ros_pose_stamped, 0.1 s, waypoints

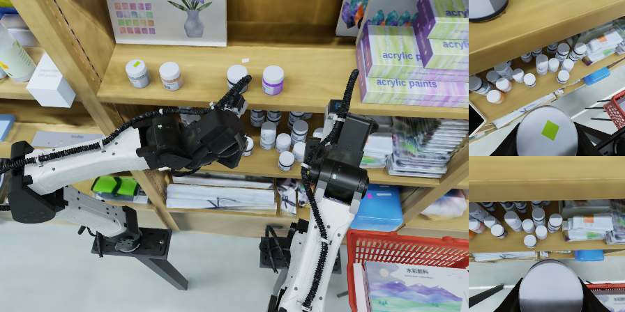R 182 -254 306, 70 -3 -72, -3 -100 1, 47. L 189 -51 308, 62 -35 -70, -45 -89 5, 47. Camera -214 -112 946, 49 8 -87, 9 -100 -4
right_pose: {position: {x: 0.1821, y: -0.2537, z: 0.3063}, orientation: {x: 0.926, y: -0.012, z: 0.376, w: 0.011}}
right_gripper: {position: 0.0471}
left_pose: {position: {x: 0.1888, y: -0.0511, z: 0.3079}, orientation: {x: 0.899, y: -0.203, z: 0.372, w: 0.112}}
left_gripper: {position: 0.0474}

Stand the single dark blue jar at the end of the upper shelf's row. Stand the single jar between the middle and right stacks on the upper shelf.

right_pose: {position: {x: 0.1811, y: -0.2399, z: 0.3838}, orientation: {x: 0.941, y: -0.010, z: 0.339, w: 0.002}}
right_gripper: {position: 0.0029}
left_pose: {position: {x: 0.1942, y: -0.0070, z: 0.3932}, orientation: {x: 0.913, y: -0.166, z: 0.367, w: 0.062}}
left_gripper: {position: 0.0019}
